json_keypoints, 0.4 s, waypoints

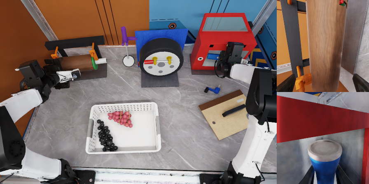R 591 -411 57, 77 -28 -57, -56 10 -82, 38. L 460 393 143, 87 -6 -48, -49 -7 -87, 98. Camera -5 -11 720, 50 7 -86, 3 -100 -6
{"right": {"points": [498.5, -377.4, 125.1, 607.6, -413.9, 80.5, 575.2, -408.1, 33.4]}, "left": {"points": [355.1, 400.3, 201.5, 431.0, 388.7, 91.9, 488.7, 397.0, 194.9]}}

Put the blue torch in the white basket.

{"right": {"points": [463.4, -376.7, 146.0, 562.0, -410.5, 85.6, 550.6, -408.4, 69.3]}, "left": {"points": [354.9, 400.5, 201.3, 430.7, 388.8, 91.6, 488.6, 397.2, 194.8]}}
